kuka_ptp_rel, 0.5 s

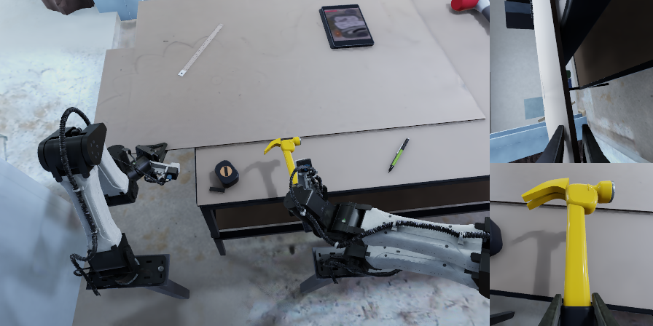R joints 61 48 15 -17 39 36, 196 -163 90, 79 14 -60, 18 -98 1, 28. L joints 7 127 26 76 38 103, 389 244 3, 78 -52 -34, -31 14 -94, 17. Camera -129 -13 844, 47 -1 -88, -4 -100 -1

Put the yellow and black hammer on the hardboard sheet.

R: GRIP(0.0)
L: PTP_REL {A1 0.02, A2 0.39, A3 0.09, A4 1.12, A5 0.20, A6 -0.08}
L: GRIP(0.0)
